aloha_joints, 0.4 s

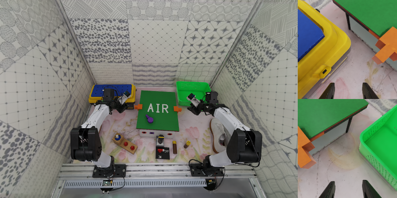R joints -2 85 61 -29 -25 -43, 388 -251 160, 57 40 -72, 70 -70 16, 41. L joints -1 87 66 -31 24 40, 397 232 167, 54 -43 -72, -71 -69 -13, 40. Camera -132 80 886, 63 -2 -77, -1 -100 2
[-0.012, 1.525, 1.152, -0.537, 0.418, 0.698, 0.44, -0.038, 1.477, 1.073, -0.504, -0.439, -0.751, 0.45]

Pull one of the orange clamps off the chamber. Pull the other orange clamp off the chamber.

[-0.057, 1.730, 1.535, -1.008, 0.484, 1.072, 0.44, 0.027, 1.668, 1.446, -1.017, -0.482, -1.114, 0.44]
